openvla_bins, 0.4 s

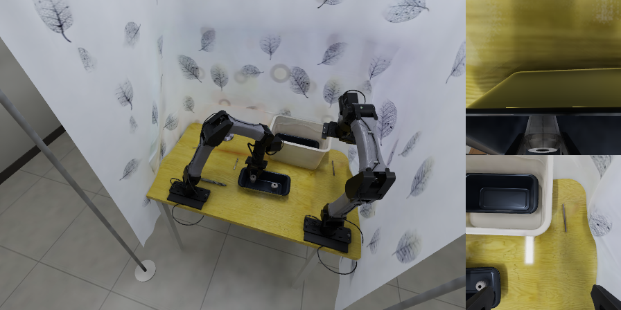R 442 -69 1008, 13 29 95, 96 21 -20, 92. L 105 108 1183, -14 87 47, 95 26 -20, 32. Camera 998, 0 -68 -73

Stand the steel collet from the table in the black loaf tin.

128 128 128 128 128 128 255 127 133 133 128 128 127 0
